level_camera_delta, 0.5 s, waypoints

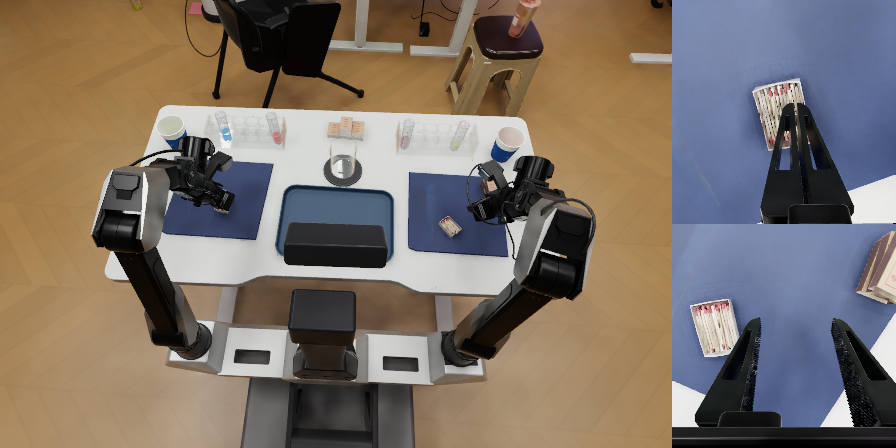R 368 830 496, -17 84 51, 91 -6 40, 48. L -291 869 534, 20 91 37, 89 0 -47, 1. Camera 909, 0 88 47, 100 -1 0

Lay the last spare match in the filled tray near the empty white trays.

R531494517535522511504 L500507499500500500515
